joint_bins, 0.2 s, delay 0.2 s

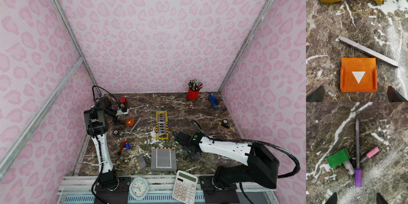R joints 51 79 44 -56 18 95, 167 -178 54, 23 -21 -95, -69 -72 -1, 55. L joints 13 137 108 -77 44 112, 420 281 50, -3 -72 -69, -100 4 0, 87. Camera -122 59 876, 65 1 -76, -1 -100 -2

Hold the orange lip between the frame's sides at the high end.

141 133 124 131 143 141 95 130 135 123 130 140 138 245
